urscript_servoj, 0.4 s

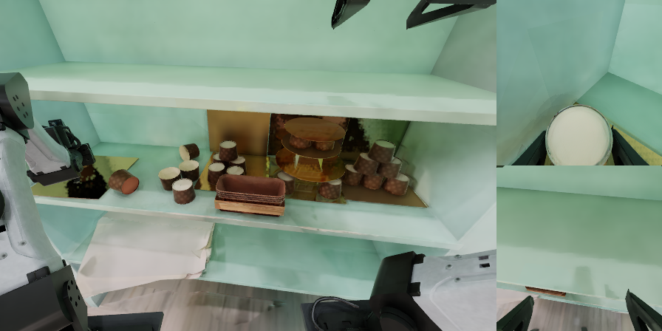R joints 47 61 105 -89 39 31, 194 -176 418, 83 -2 -55, -2 -100 1, 92. L joints 30 135 72 46 1 0, 521 537 44, 83 48 -29, 50 -86 -1, 57. Camera -94 -4 402, 82 -6 -56, -6 -100 2
servoj([0.8186, 1.0606, 1.8269, -1.5575, 0.6802, 0.5450]) # right
rq_move(0) # right
servoj([0.5315, 2.3598, 1.2564, 0.7965, 0.0110, 0.0060]) # left
rq_move(97) # left

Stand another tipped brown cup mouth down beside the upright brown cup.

servoj([0.5327, 2.3525, 1.2450, 0.8093, 0.0121, 0.0055]) # left
rq_move(59) # left
